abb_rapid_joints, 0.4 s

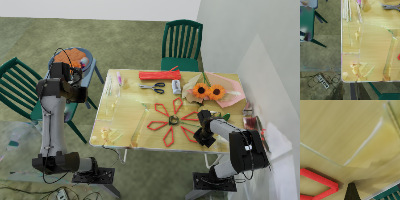R joints 12 86 38 -44 0 57, 202 -266 14, -1 1 -100, -71 -71 1, 0. L joints 10 77 101 -85 6 9, 274 339 331, 48 -3 -87, -1 -100 2, 21. Camera -185 1 985, 57 3 -82, 5 -100 -1
T_ROB_R: MoveAbsJ [12.1,85.6,38.3,-43.6,-0.3,56.9], vmax, fine, tool0;
T_ROB_R: g_MoveTo 0.0;
T_ROB_L: MoveAbsJ [10.0,76.7,100.5,-85.3,6.4,8.7], vmax, fine, tool0;
T_ROB_L: g_MoveTo 21.2;

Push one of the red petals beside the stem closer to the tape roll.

T_ROB_R: MoveAbsJ [14.4,89.0,41.6,-43.2,-0.1,59.3], vmax, fine, tool0;
T_ROB_L: g_MoveTo 21.9;
